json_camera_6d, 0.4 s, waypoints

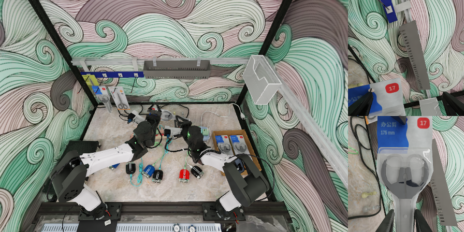R 15 18 826, -46 -66 60, 21 -74 -64, 29. L -105 -30 771, 5 -79 61, 30 -57 -76, 95. Camera 883, -1 -64 -77
{"right": {"position": [0.015, 0.018, 0.826], "rotation": [-0.860, 0.170, -0.481, 0.214, -0.736, -0.643], "gripper": 0.029}, "left": {"position": [-0.105, -0.030, 0.771], "rotation": [-0.954, -0.215, -0.207, 0.295, -0.572, -0.765], "gripper": 0.095}}

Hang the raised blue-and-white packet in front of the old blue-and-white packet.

{"right": {"position": [-0.001, -0.013, 0.804], "rotation": [-0.846, 0.207, -0.491, 0.283, -0.606, -0.743], "gripper": 0.023}, "left": {"position": [-0.114, -0.030, 0.778], "rotation": [-0.950, -0.219, -0.221, 0.309, -0.584, -0.750], "gripper": 0.096}}
